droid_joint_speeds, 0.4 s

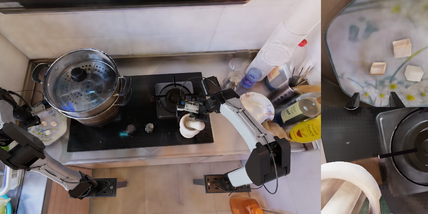R joints 17 96 73 -57 -21 -63, 304 -154 130, 5 40 -92, 99 -14 -1, 12. L joints 43 123 100 -63 -1 95, 316 607 74, 6 6 -100, -78 -62 -8, 37. Camera 28 5 924, 37 -2 -93, -3 -100 0

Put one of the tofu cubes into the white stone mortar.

[-0.01, 0.01, -0.05, 0.02, -0.01, -0.01, 1.00, 0.00, 0.05, 0.00, 0.00, 0.01, 0.00, 0.61]
